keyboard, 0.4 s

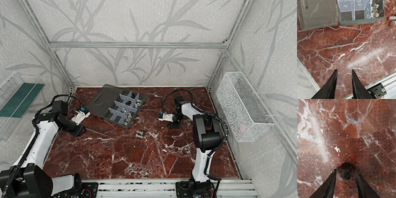R 148 870 489, -28 96 7, 21 -1 98, 40. L -370 735 386, 19 93 32, 86 0 -50, 30. Camera 888, 0 77 64, 100 0 0

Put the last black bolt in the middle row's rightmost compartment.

R> d1 s1 x1 L> f1 s1
